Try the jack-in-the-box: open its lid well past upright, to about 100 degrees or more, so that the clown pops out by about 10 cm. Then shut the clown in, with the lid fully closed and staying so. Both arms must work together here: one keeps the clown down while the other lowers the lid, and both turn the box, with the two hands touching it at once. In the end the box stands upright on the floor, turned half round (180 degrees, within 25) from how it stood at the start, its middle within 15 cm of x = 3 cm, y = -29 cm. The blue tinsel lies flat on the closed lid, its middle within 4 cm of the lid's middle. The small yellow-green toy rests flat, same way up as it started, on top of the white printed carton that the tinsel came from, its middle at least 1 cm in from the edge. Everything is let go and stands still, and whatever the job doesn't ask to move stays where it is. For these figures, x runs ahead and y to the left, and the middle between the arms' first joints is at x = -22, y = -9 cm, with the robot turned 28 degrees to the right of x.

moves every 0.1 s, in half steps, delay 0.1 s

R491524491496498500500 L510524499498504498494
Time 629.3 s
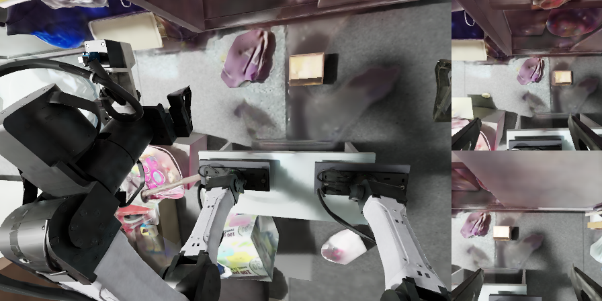C613 R552587257495588547600502508092 L447589245497589546600501506092

R481550483494498500500 L520550497496510496494
R466594470492498499490 L538594500496522494485
R451618459492496499490 L558624506499532490487
R447636454492500497488 L571640513503542488481
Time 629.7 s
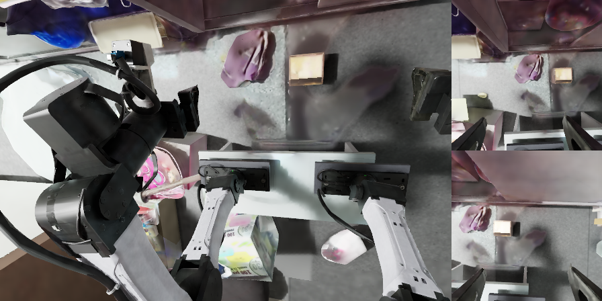C613 R547603253493591541599503512083 L451604246501590543600499500074

R450640461494504498493 L575644519505548486487
R454642465494506498489 L579640521507550486481
R458642465494508496492 L581640521509552487487
R458642465494510496489 L581642521507552484481
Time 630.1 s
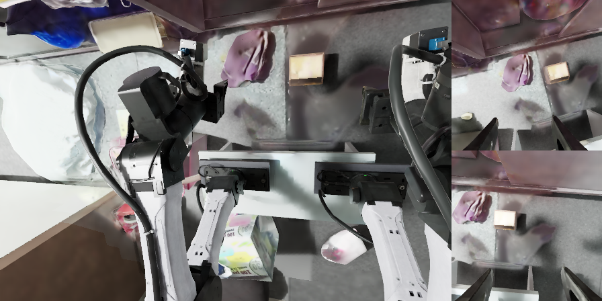C613 R538629247493593537599502514068 L461629252516587546597494478049

R458642465492510495493 L581650517503552484487
R462642465492512495490 L581652515501552484481
R462648465492512493492 L583648513503554484487
R467652460489512491489 L581646515505554484481
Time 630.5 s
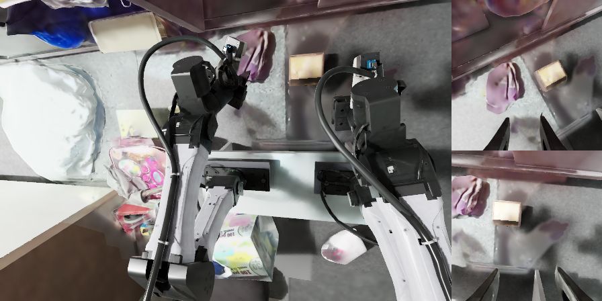C613 R529654242495594534599500515055 L471655258531584544589490455024

R469652458489512491492 L581646515505554484487
R470646464491512491490 L579640515507552484483
R470640468493512491493 L579634515509552483488
R469630478496512494500 L575620517511548481500
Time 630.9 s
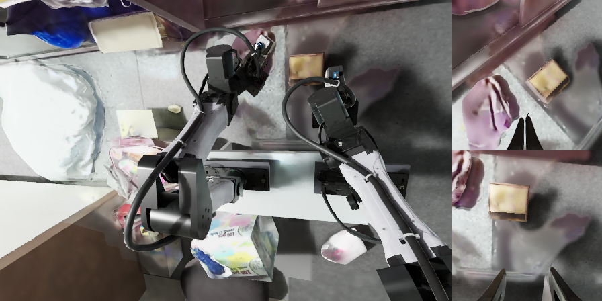C613 R522678237498595530599498514043 L481678262544581538577488437000

R467620488500514496500 L570606529515546479500
R460608505506514500500 L570588539522546475500
R448596523512514507500 L572584539524548473500
R454554535513512509500 L557548524519536479500
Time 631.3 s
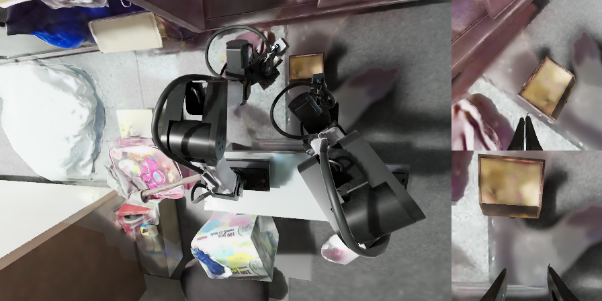C613 R515701235499595530599497511041 L490701266560574531560485421000

R470520528512510507500 L539514513515524485500
R485498521510508503500 L525488510511516489500
R487496519508504503500 L517488513509512491500
R487498517506502502500 L515492511509510493500
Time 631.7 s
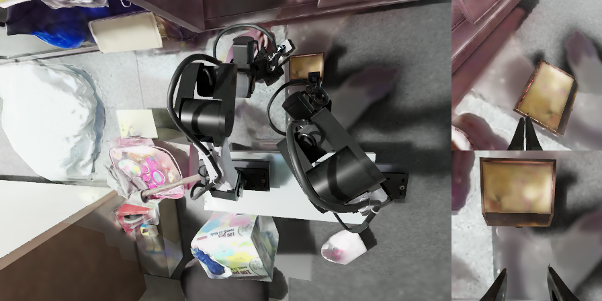C613 R513704236499595532600499508041 L493704267565571529553486417000

R487498517506502502500 L514494507506508494500
R489498515 L510498503502506496500
R493498510 L506500502
R498500504 L504500502
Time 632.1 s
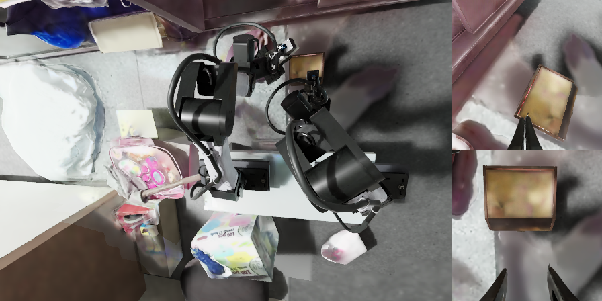C613 R512704238498594534600500506041 L495703268567568529550487415000

hold
L500502496
hold
hold
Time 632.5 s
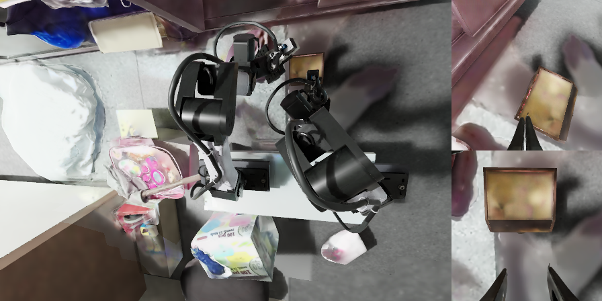C613 R512704238498594535600500506041 L495703268568568529549487414000

hold
R500528496498500498500 L504520494496498498506
R501556492494500496500 L511538489490498497500
R499594492492500493500 L517560487486494495500
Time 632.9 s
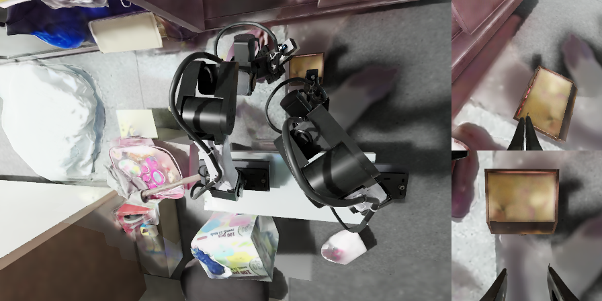C613 R511706239498594535600500507041 L496705267568568527549485414000

R496612494494500496500 L521568491484492493500
R487598511500502500500 L516552499486490493500
R487574521502504502500 L510534503490490495500
R485528539506504504500 L503516510496492496500
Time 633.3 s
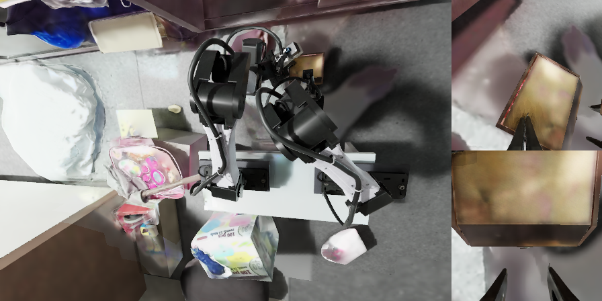C613 R509725240499594533600499507041 L499716264569568523550477416000

R489498551506504504500 L501516510498492498500
R500490532 L498516506498494500500
R507492514498498498500 L496516504498494502500
R504492506498496498495 L494516502498494504500
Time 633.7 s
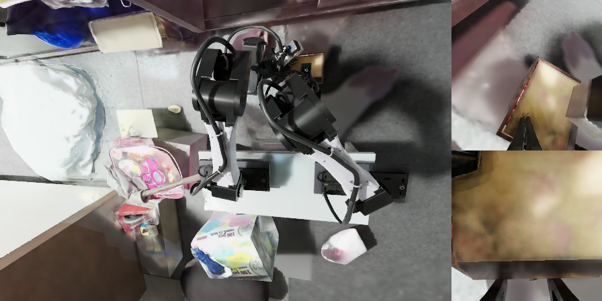C613 R507727244498594535600500505041 L500716266571566524550476417000

R501490508498496498495 L492516501498494506500
R499490510500498500493 L492516499498494506500
R497488510500498502493 L492516501498494506500
R497488512502500502493 L492516499498494506500
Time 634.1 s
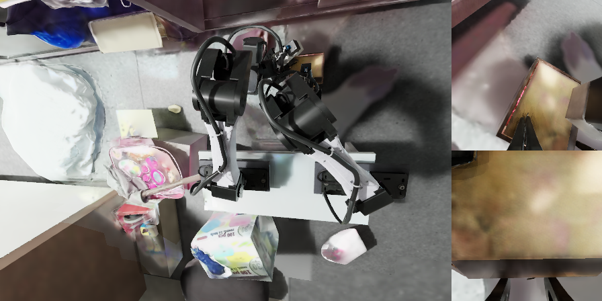C613 R508727243499594534600499506033 L500716266572565524550476417000

R495488510502498502493 L492516501498494506500
R496490506500498502493 L492516499498494506500
R494492506502498502493 L492516499498494506500
R494492506502500502493 L492516499498494506500
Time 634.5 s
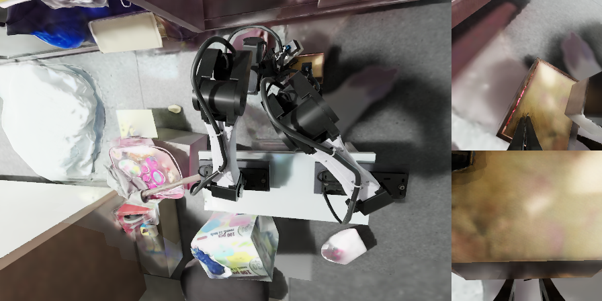C613 R509727244500594534600498506022 L500716266572565524550476417000

R492494505502500502493 L492516499498494506500
R492494505502500504493 L492516499498494506500
R492494503502500504495 L492516499496494506500
R492496503502500502495 L492516497495494508500
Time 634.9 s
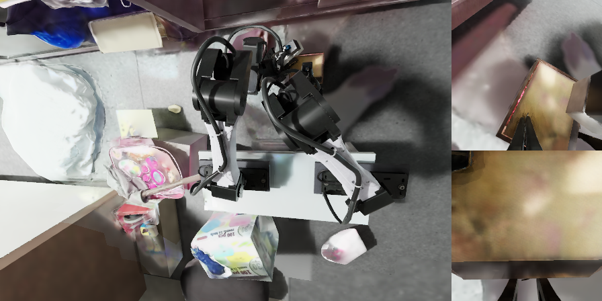C613 R509726244500594534600498506018 L500715266572565525550476417000

R492488497500498502506 L492520497495494508500
R492478495 L492524497495494508500
R492466497498500504500 L492524497498496506500
R490458499496500504500 L490524497497496508500
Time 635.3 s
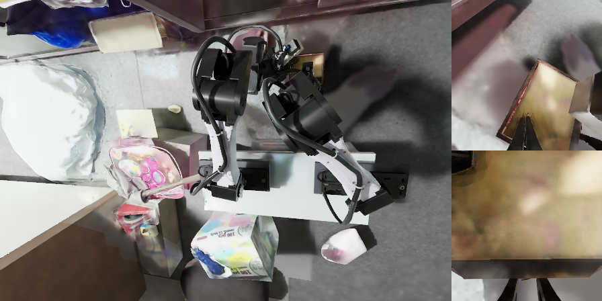C613 R509724244500595532600498505018 L500715266573564524549475417000

R488452505496500504500 L488526497497494510500
R485450509496498504500 L486526495495494512500
R487456509494498504500 L482504503497494512500
R492466505492498503500 L479480509497492512500
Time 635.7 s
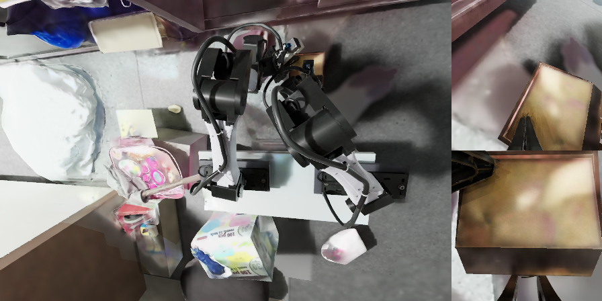C613 R508716244500596528600499504018 L501715268574563525549477416000

R496482498492496501521 L449468521501494512500
R498496494494496500522 L419460537507494512500
R507484478494496498513 L415464549519502509500
R513468461496496496500 L426470559530508506500
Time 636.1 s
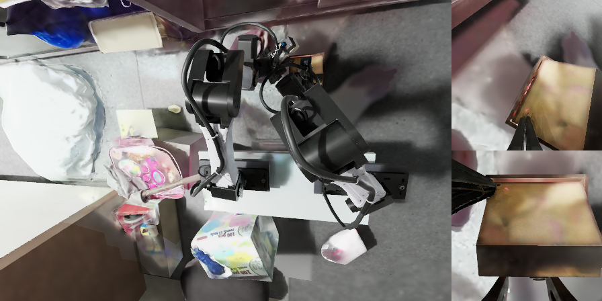C613 R506712245497596527600502506039 L492714267570568522553472420000

R529448448502498500523 L454474561536516502500
R546444437504502500523 L470482554536518498500
R558446438510508507540 L479490545532518494500
R553442451515510517530 L484502533527516492500
